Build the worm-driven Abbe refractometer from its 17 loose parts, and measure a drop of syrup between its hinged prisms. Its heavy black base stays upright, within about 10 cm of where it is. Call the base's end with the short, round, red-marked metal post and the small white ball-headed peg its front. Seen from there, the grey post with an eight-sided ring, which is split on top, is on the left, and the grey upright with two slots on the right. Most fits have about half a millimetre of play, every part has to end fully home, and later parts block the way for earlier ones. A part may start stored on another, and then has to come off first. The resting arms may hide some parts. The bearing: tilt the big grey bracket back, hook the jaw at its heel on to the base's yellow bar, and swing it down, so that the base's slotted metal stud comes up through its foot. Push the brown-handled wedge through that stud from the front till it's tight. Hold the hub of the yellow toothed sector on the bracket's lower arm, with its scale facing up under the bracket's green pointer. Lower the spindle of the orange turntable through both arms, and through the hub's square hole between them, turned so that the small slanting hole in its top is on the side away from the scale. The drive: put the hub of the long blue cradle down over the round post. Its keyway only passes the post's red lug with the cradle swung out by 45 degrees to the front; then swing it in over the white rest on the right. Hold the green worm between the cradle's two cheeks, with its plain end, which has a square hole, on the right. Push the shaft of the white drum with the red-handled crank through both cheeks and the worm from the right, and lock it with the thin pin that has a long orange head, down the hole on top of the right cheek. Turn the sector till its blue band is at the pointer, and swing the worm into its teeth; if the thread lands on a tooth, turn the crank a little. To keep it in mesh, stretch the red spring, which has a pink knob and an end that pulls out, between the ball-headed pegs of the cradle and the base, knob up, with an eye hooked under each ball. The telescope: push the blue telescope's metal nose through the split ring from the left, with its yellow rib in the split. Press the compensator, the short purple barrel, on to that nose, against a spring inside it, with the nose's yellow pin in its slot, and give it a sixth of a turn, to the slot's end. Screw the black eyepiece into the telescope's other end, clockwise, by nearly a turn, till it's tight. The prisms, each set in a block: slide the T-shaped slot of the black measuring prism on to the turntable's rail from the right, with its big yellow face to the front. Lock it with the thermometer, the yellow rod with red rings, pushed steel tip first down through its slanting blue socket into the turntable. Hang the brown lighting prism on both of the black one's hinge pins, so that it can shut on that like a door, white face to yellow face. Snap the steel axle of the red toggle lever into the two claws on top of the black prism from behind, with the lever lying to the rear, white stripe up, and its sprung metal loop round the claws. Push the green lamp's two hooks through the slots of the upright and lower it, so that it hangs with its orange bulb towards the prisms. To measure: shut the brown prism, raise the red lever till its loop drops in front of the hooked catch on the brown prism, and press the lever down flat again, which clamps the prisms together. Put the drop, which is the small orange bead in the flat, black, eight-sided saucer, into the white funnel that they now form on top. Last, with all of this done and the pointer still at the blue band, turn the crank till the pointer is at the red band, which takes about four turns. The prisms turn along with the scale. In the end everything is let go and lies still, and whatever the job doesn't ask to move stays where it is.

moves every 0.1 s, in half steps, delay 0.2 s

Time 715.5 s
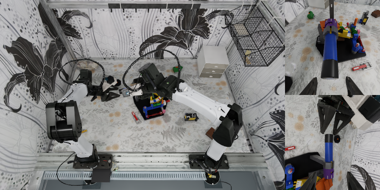C559 R488667361443571542478438575050 L464690370583550523527500404044

L498484501
L499484503
L497484504
L498484505
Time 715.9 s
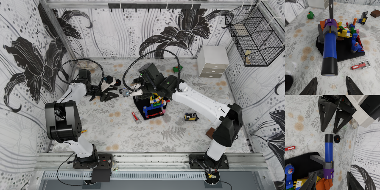C559 R488667361443571542478438575050 L463690370583550523526500404044

L498484505
L498484505
L498484505
L498484505
L498484505
L498484505
L498486505
L499490503
hold
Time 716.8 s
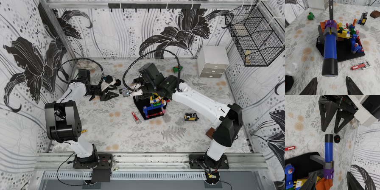C559 R488667361443571542478438575050 L463688370584549523526501404044

hold
hold
hold
R524482494500504500500 L479482503502500504500
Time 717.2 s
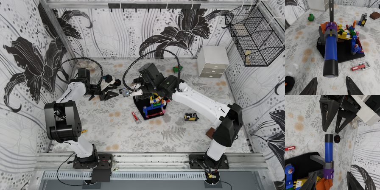C559 R488667361443571542478438575050 L463688370584549523526500403044

R545464487498510501500 L459464504506502506500
R589454488489530506500 L497446520516508512500
R624450489481548511500 L548446531519514519500
R648464499473566513500 L600464530516518521500
R651482505468576513500 L618476533514514522500
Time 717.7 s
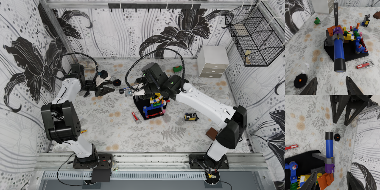C559 R496661359444570544486440579050 L461677374583549526524512404044

R645504499466580514500 L618488536511504517500
R643516495465582515500 L617496539509498513500
R642518489467584518500 L619504535506494511500
R638512486470586521500 L623508533503492510500
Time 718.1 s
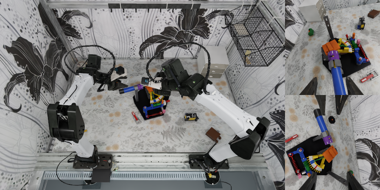C559 R518658360456573553522452585050 L483671375583553519510521403044

R637514480475586521500 L624518528499490507500
R635516477476586522500 L626528522497488506500
R634520470478586523500 L625536512494488506500
R632522467481586524500 L625538507493488504500
